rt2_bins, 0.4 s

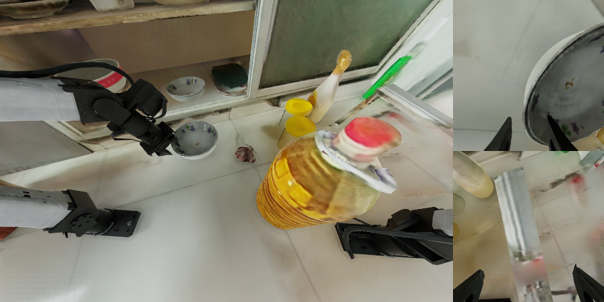R 271 -573 324, 48 -4 -88, -3 -100 3, 92. L 238 227 87, 22 -19 -96, 73 -61 29, 34. Camera -20 6 459, 56 6 -82, 6 -100 -3

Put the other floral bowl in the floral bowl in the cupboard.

0 128 128 128 128 128 128 0 120 134 106 132 133 129 157
